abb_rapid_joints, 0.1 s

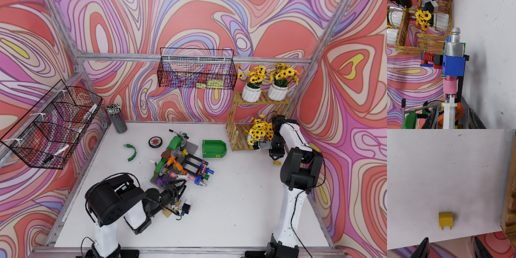R joints -12 134 121 -73 12 -91, 456 -439 67, 3 -22 -98, 98 -20 7, 45. L joints -42 110 13 87 5 82, 277 44 71, 68 -71 -16, -21 2 -98, 31. Camera -90 15 818, 70 -1 -72, 0 -100 2
T_ROB_R: MoveAbsJ [-12.1,134.1,121.2,-72.9,12.3,-90.7], vmax, fine, tool0;
T_ROB_R: g_MoveTo 45.2;
T_ROB_L: MoveAbsJ [-41.6,109.7,13.3,87.2,5.2,82.5], vmax, fine, tool0;
T_ROB_L: g_MoveTo 30.7;

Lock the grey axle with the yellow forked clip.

T_ROB_R: MoveAbsJ [-12.5,137.4,123.6,-75.3,14.5,-91.7], vmax, fine, tool0;
T_ROB_R: g_MoveTo 45.9;
T_ROB_L: MoveAbsJ [-41.8,109.9,13.3,88.2,4.9,82.4], vmax, fine, tool0;
T_ROB_L: g_MoveTo 31.1;
